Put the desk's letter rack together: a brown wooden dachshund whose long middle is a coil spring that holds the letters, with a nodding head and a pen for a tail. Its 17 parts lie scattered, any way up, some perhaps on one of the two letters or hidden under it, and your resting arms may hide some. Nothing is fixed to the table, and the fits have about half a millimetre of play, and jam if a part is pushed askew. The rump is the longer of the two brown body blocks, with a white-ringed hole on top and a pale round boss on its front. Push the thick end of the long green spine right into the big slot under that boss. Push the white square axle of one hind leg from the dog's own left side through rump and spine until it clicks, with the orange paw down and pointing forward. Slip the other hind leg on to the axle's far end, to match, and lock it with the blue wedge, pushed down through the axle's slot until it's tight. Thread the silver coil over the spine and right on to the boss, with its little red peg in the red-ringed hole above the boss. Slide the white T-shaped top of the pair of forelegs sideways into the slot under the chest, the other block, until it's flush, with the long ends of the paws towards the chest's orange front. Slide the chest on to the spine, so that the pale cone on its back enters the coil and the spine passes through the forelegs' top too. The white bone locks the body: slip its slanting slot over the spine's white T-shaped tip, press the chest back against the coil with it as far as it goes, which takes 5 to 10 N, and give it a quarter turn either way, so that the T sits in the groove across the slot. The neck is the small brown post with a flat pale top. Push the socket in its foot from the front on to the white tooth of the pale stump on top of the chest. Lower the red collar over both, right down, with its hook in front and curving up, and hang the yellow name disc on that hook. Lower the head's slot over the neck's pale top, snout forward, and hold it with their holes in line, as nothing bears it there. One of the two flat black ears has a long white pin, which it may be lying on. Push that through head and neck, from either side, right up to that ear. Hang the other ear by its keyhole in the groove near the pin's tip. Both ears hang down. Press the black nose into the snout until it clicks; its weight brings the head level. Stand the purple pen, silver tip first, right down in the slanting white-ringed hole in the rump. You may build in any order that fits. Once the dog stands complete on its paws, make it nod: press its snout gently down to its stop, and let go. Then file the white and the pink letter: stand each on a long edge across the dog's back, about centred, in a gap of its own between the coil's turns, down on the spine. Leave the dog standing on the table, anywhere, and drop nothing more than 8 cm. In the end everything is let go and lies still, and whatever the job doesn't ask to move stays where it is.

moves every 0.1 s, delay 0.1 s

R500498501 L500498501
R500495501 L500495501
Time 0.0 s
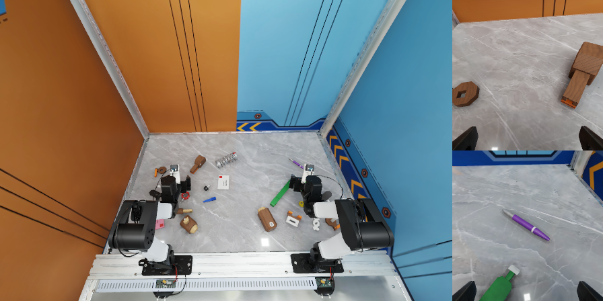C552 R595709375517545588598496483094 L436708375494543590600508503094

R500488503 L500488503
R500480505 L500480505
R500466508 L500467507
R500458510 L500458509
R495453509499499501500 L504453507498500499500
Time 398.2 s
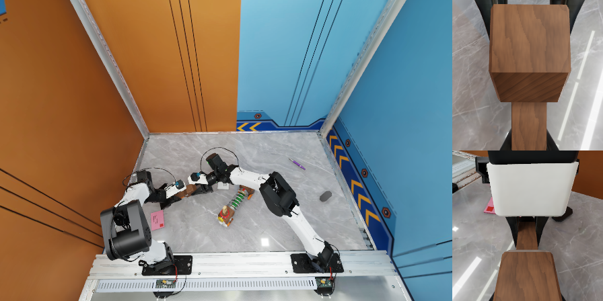C552 R454705351414540468462492592038 L441711347556578529538507408022

R501500500500500500512
R500504501 L501497501
R501510502 L502496501
R501513502499501497500 L502496501
R504513503499501497500 L502496501
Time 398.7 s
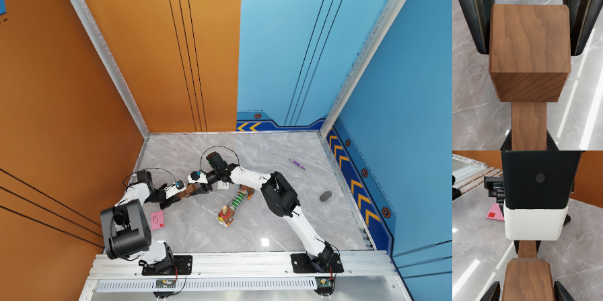C552 R454701351413538467461489591050 L441712347554579529538507408022

R506512504499501497500 L502496501
R514508507499501497500 L502496501
R521505509499501496500 L502496501
R534493513498502496500 L502496501
R543478515499502496500 L502496501
R538452503500506491500 L502497501
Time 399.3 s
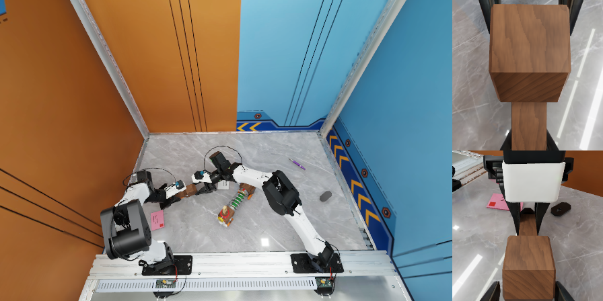C552 R462703355414541469463493593050 L441712347555578529538507408022

R529434490501510486500 L501497501
R520430473500515479491 L501497501
R514436460499518474491 L500498501
R514456451495522468485
R519475449492527464489
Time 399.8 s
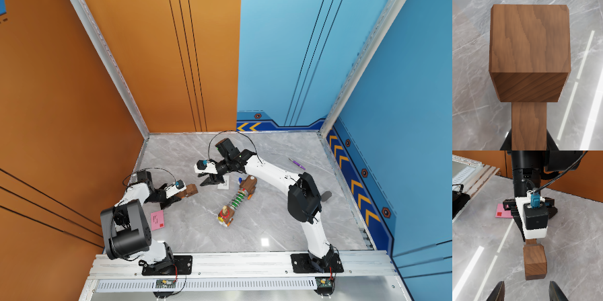C552 R468672345419556483474492596037 L441711347556578529538507408022

R527498447489530460484
R533511447489533458490
R538520449492534458485
R543522451495535458490
R547525459498537459489
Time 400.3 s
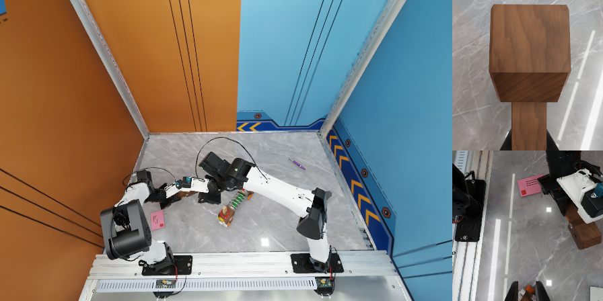C552 R474672319449586495502508600012 L441711347556578529538507408022

R550525468501539461494
R548536482502541462500
R545547491502542461500
R539553503503538465500
R537554510503533469500
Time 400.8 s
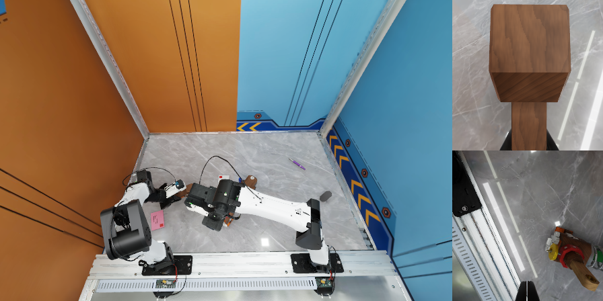C552 R486680307483598505539502592003 L441711347556578529538507408022

R533542515504523478500
R529531518504514485500
R520522517504508490500
R514514517504505494500
R508506513505503497500
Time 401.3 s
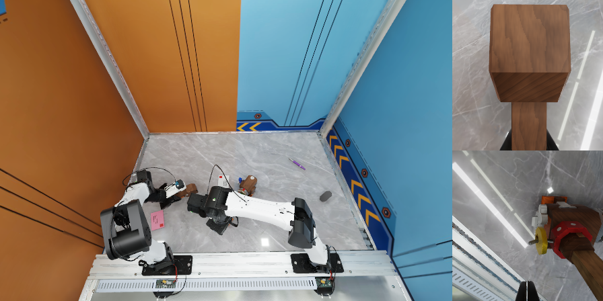C552 R495694310506600507558491581003 L441711347556578529538507408022

R507503509504502497500
R507500507504502497500
R507498507504502497500
R507498507504502497500
R508498507504502496500
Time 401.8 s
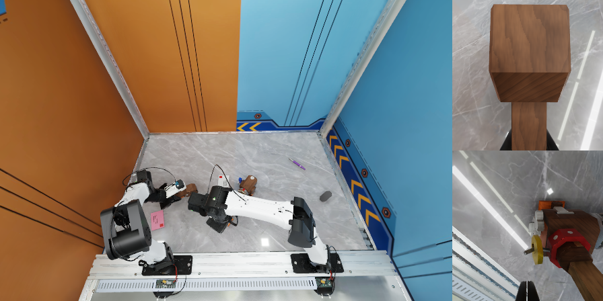C552 R495695311505600507558491581003 L441711347556578529538507408022

R507498506503501497500
R507499504502501497500
R505499502
R503499501
hold
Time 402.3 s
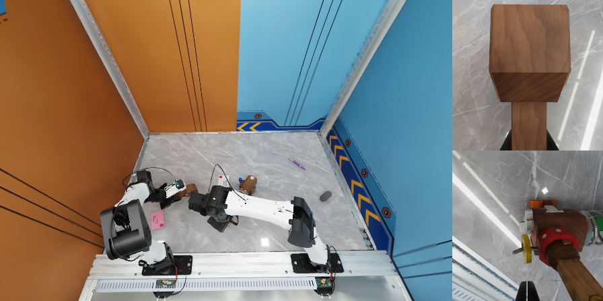C552 R496695312507599511559487580003 L441711347556578529538507408022

hold
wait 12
R500504500
R500509500
R499511501
R499513501
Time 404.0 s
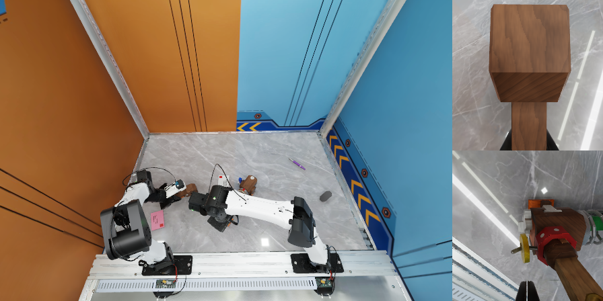C552 R496695313508599511559487580003 L441711347556578529538507408022

R498510502
R497509502
R497509502
R495510503
R494509504
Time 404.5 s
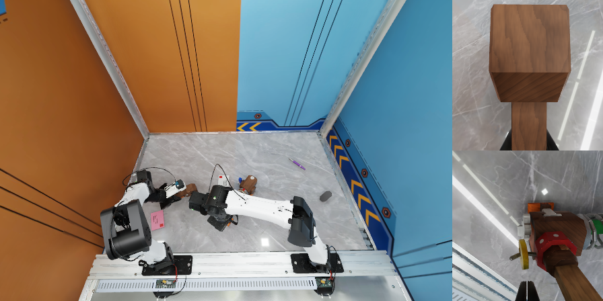C552 R496696314506599511560487579003 L441711347556578529538507408022

R493509504
R493512504498498497500
R495514503498498495500
R495515503498498495500
R496515503498498495500
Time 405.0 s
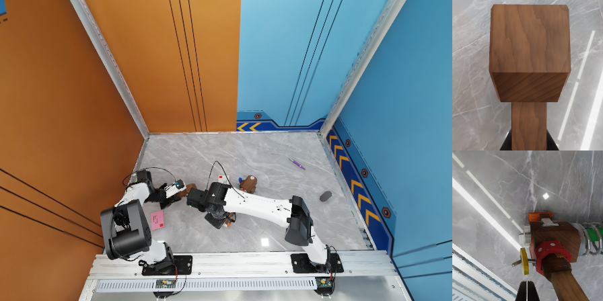C552 R492694316503599512560488579003 L441711347556578529538507408022

R496515503498498495500
R496515504498498495500
R496517504498498495500
R496518503498498495500
R497519503498499495500
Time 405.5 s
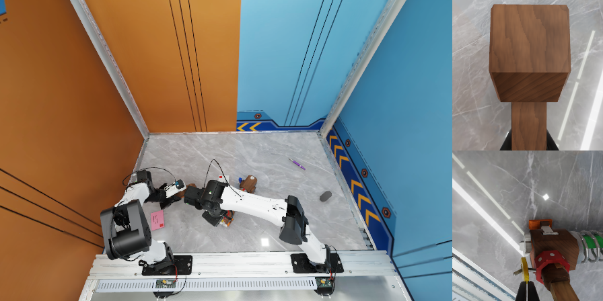C552 R490694318503599512560488579003 L441711347556578529538507408022

R496519502498499495500
R496520503498499495500
R496521502498498495500
R496520503498498495500
R496519504498498495500
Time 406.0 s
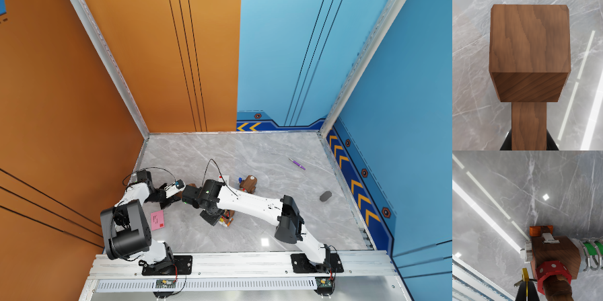C552 R488696319504599512560488579003 L441711347556578529538507408022

R494514505498499495500
R493510506498499495500
R475500498500498502500
R458492490502498509500
R467497488502498507500
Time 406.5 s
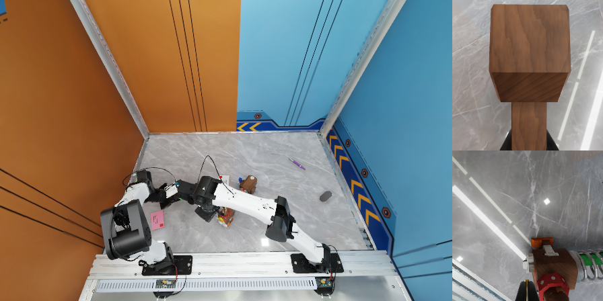C552 R481693322498599514561490579003 L441711347556578529538507408022

R483508486
R502520488497499493500
R505522494497500492500
R504522496497500493500
R503522496497500493500
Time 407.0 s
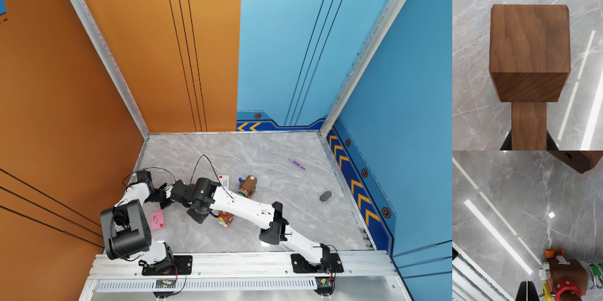C552 R474688319489598516560493580003 L441711347556578529538507408022

R503519496497500494500
R504514496498500495500
R504506497499500497500
R504499498
R502495500
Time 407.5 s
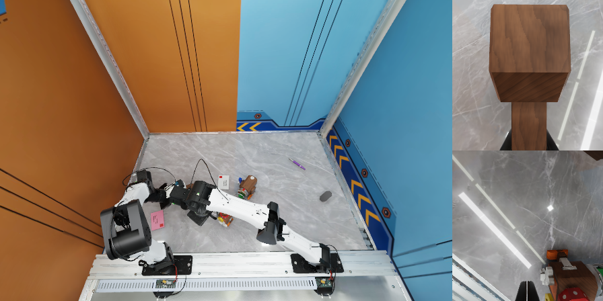C552 R474695319496599514560492580003 L441711347556578529538507408022

R501494500
R501494500
R501494500
R501494500
R501494500
R501494500
R502495500
R503497499
R503498499
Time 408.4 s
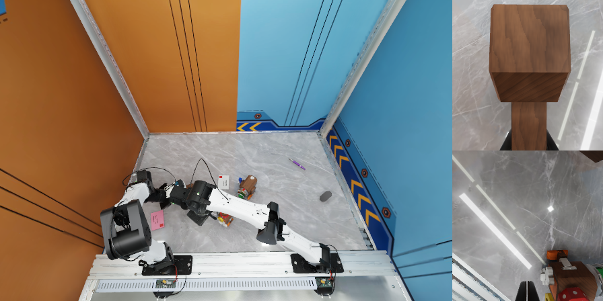C552 R474694319495599514560492580003 L441711347556578529538507408022

R502497500
R500497500
hold
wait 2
R511502502499500496500
R522505504498500492500
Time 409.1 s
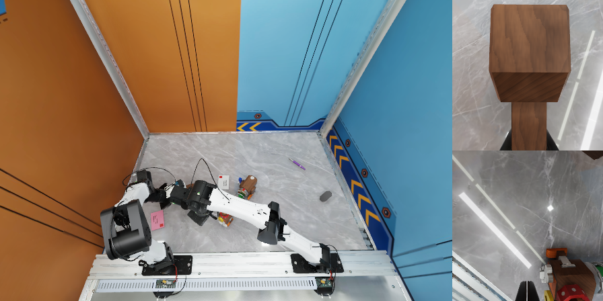C552 R475694319495599514560492580003 L441711347556578529538507408022

R529510505497500490500
R531512506497500490500
R523511507498500493500
R512510507499499497500
R501508505
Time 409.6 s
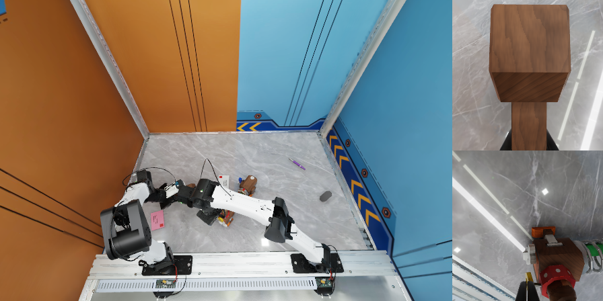C552 R486696319509599510560487579003 L441711347556578529538507408022

R496507503501498502500
R492505504502499504500
R489503504502499506500
R489504504502499506500
R488504505502499506500
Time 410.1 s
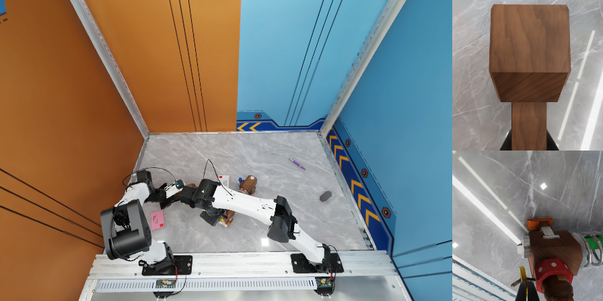C552 R490697318512599508559486580003 L441711347556578529538507408022

R486505505502499506500
R485505506502499506500
R486505506502499505500
R488504505502499505500
R490504504501499503500
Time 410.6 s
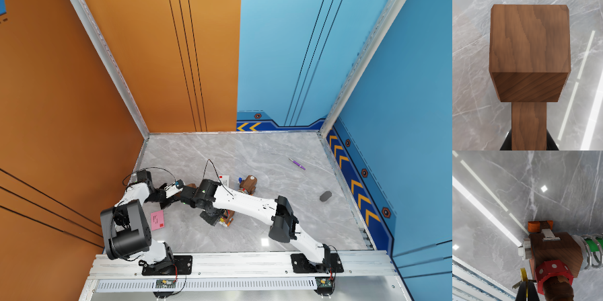C552 R489697319510599509559487580003 L441711347556578529538507408022

R493504503
R496502502
R497502501
R498502501
R499502501
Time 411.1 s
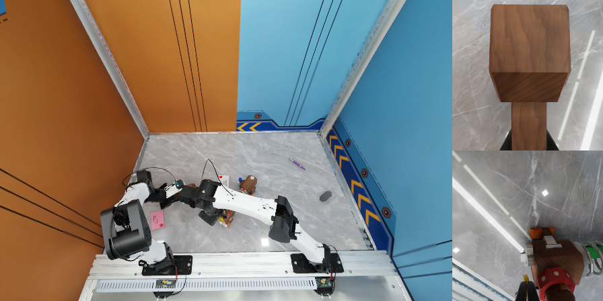C552 R487697319507599510559488580003 L441711347556578529538507408022

R500503500
R501505500
R502506500
R502505500
R502504499
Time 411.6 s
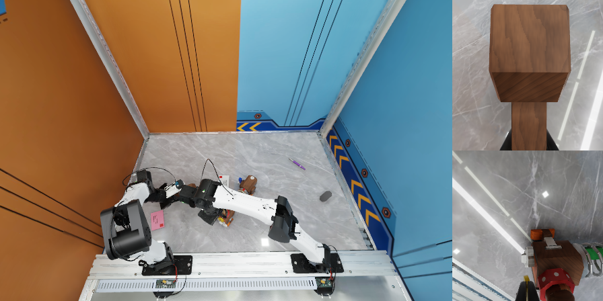C552 R486698319507599510559488580003 L441711347556578529538507408022

R502502500
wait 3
R503501499
R504502498
R506502497
R506500497
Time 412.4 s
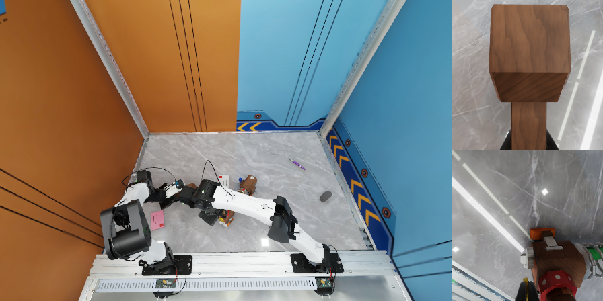C552 R488700319510599509558487580003 L441711347556578529538507408022

R504494498
R503488497502500504500
R505483496502500504500
R507482495502500504500
R508483494502500503500
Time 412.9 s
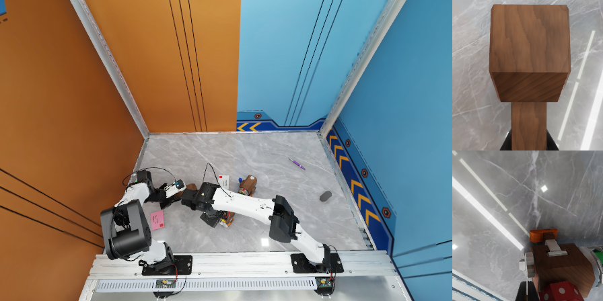C552 R489703319511599509558486580003 L441711347556578529538507408022

R508483494502500503500
R507484494502500503500
R508485494
R508486493
R508486493
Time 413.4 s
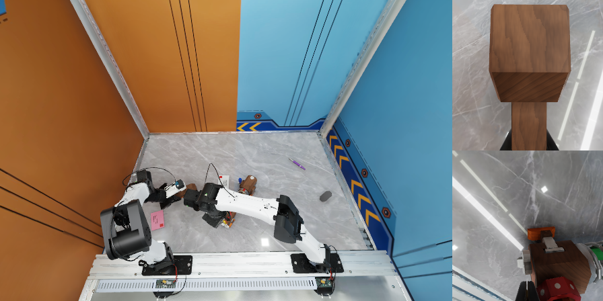C552 R491702318510599509558487580003 L441711347556578529538507408022

R508487493
R508488492
R508489491
R509490491
R508492491
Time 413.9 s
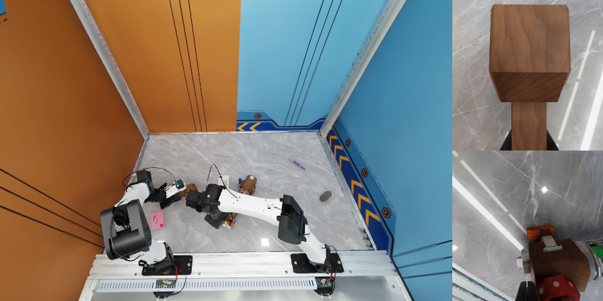C552 R493702317509599510558487580003 L441711347556578529538507408022

R508493491
R508494492
R508493492
R508492491
R508490491
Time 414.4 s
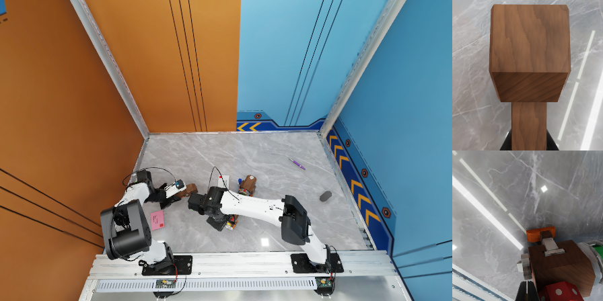C552 R495704315510599510558486580003 L441711347556578529538507408022

R509486490
R510483490
R509477491
R507471491
R503468488
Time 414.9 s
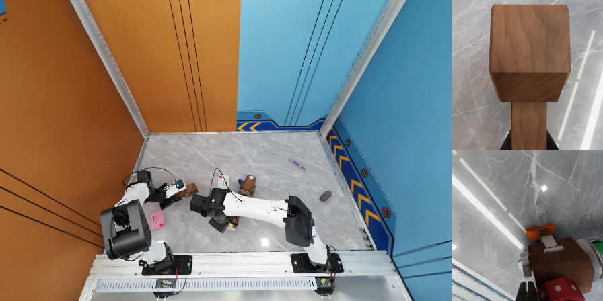C552 R497702314510599510558486580003 L441711347556578529538507408022

R499465485
R499470487
R501479491
R504488494
R503490496
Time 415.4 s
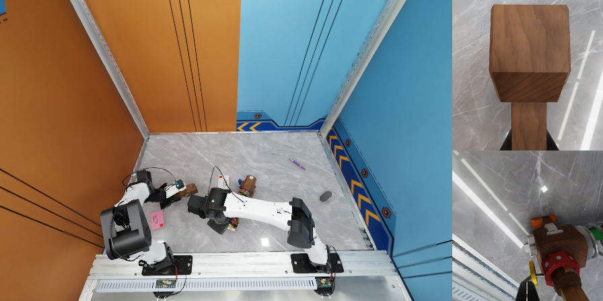C552 R496696311509599510558486581003 L441711347556578529538507408022

R500490497
R500490497
R499490498
R499490498
R499491499
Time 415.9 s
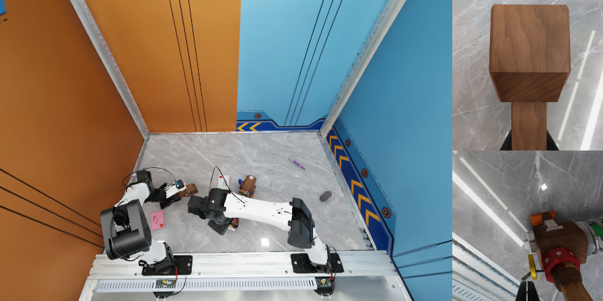C552 R497695310510599510559486580003 L441711347556578529538507408022

R499493500
R499496501
hold
hold
hold
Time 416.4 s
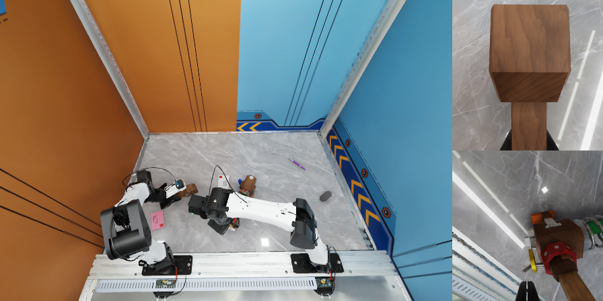C552 R497693310508599511559487580003 L441711347556578529538507408022

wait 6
R505497500499503501500
R511494499498505503500
R528486495495512507500
R543479490493518510500
R549481490489527516500
R546487490487532521500
R533504492484535525500
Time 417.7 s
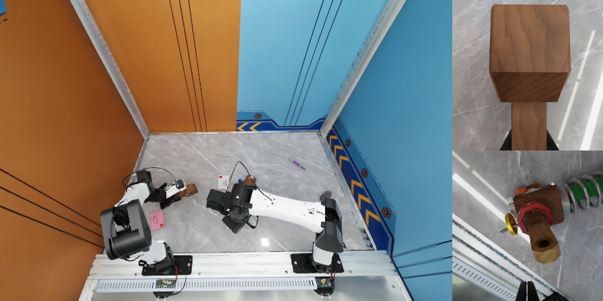C552 R512686308500600505573497568003 L441711347556578529538507408022

R518514494482536527500
R502520499481535531500
R494521503481534534500
R489520506482532537500
R485517508484530539500
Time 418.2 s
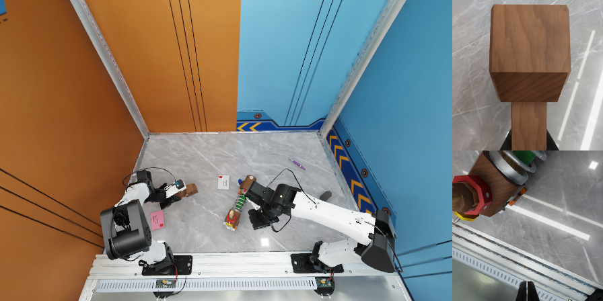C552 R527694307467594492592534520003 L441711347556578529538507408022

R480518509486526540500
R477519509488523540500
R470519507493516535500
R464517506497511531500
R460509506502507527500
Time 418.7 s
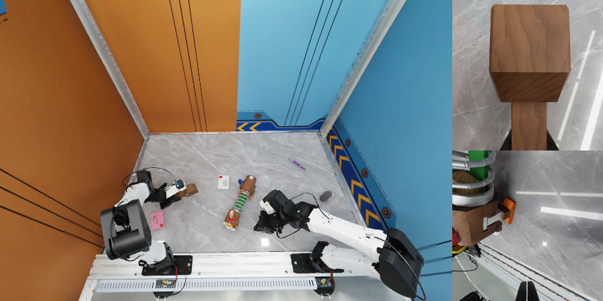C552 R526708308435576495576564484003 L441711347556578529538507408022

R461505505503504523500
R464499507503502518500
R466494512504502515500
R473492511504501511500
R479492509503501509500
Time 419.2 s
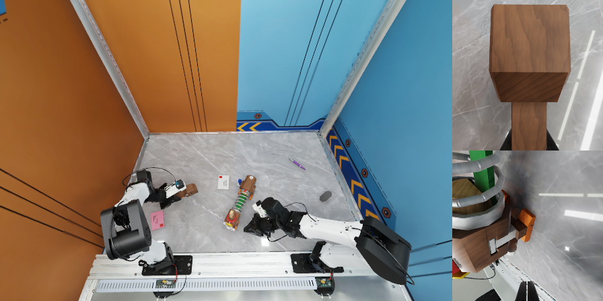C552 R515712309424565498565574482003 L441711347556578529538507408022

R486492507503500507500
R489492506503500506500
R491493504503499505500
R492493504502499505500
R492494503502499504500
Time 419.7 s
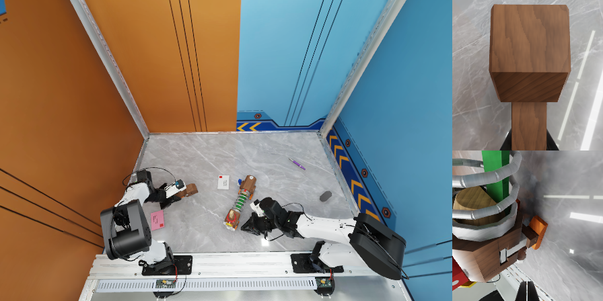C552 R514712310423564500563576482003 L441711347556578529538507408022

R492494503502499504500
R494495502502499504500
R495496501501499503500
R497498499
R499500498
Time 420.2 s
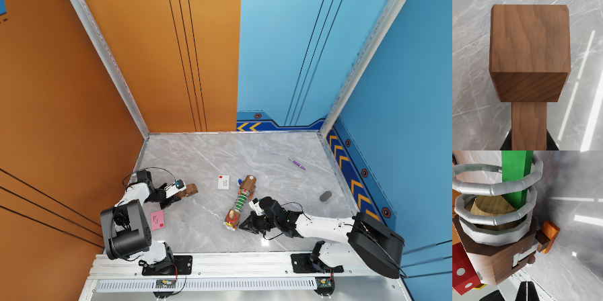C552 R512710311421561501560578483003 L441711347556578529538507408022

R500500498
hold
hold
hold
hold
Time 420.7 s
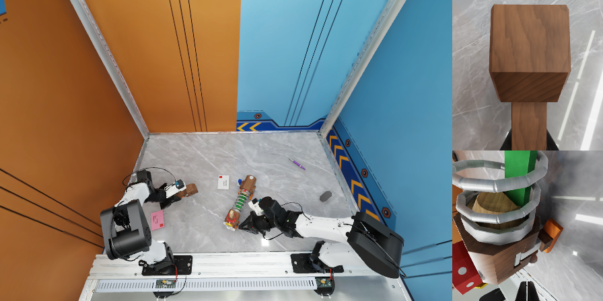C552 R512710311420560500560579484003 L441711347556578529538507408022

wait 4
R498501501
R494500503
R490500505
R488500506500502500500
R487500506500504500500
R487499507501507500500
R486498509502509501500
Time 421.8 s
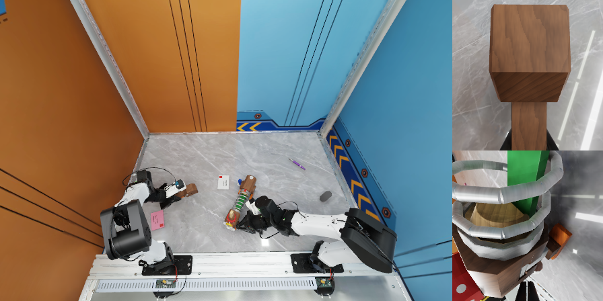C552 R508711311421562499561577481003 L441711347556578529538507408022

R484496512502511502500
R484495515503512502500
R483493516503512503500
R484492517503512503500
R485493517503512503500
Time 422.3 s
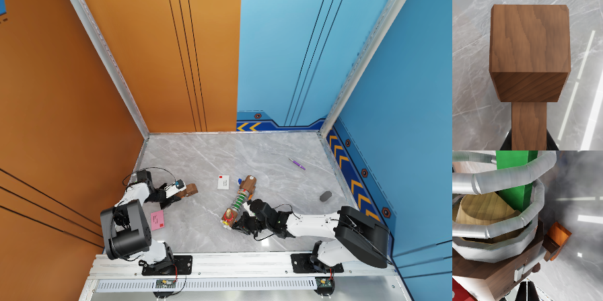C552 R503712312422563505560576475003 L441711347556578529538507408022

R487493516504511503500
R489493515504510503500
R492493514504508502500
R493493513504506502500
R494494512504505502500
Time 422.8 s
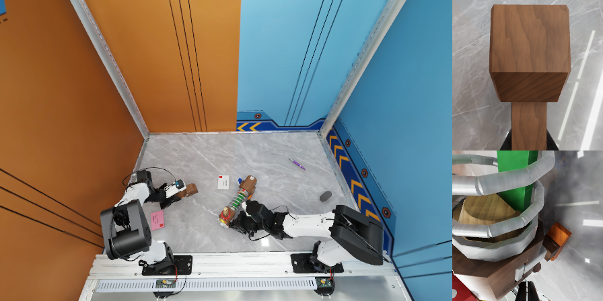C552 R501711314423563511558576471003 L441711347556578529538507408022

R496495511504504502500
R500495506504504502500
R504495503504504502500
R512496497504504502500
R520496491503503502500
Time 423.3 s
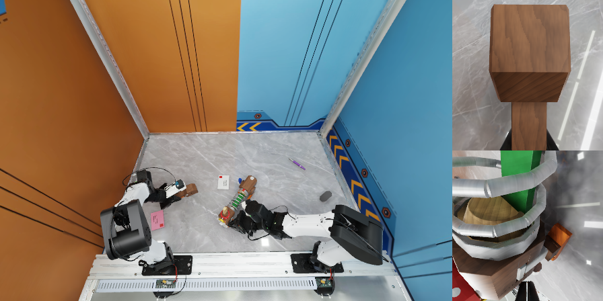C552 R501711314423562513557577471003 L441711347556578529538507408022

R518497492502503502500
R511498497502503501500
R506502500502503500500
R505504501
R505504501
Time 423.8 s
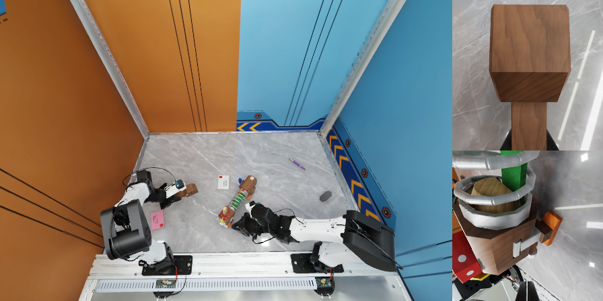C552 R504709311422561514555578471003 L441711347556578529538507408022

R505503502
R504502501
R501499501
R499497501
R499497501
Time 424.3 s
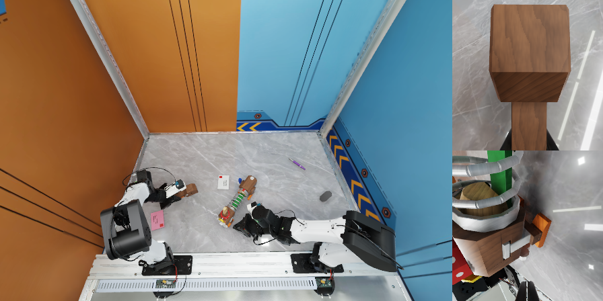C552 R505710312422561516555578471003 L441711347556578529538507408022

hold
hold
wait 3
R502499500 L503497501499500501490
R504497500 L506495502498499501490
R509492499 L513487503494498503490
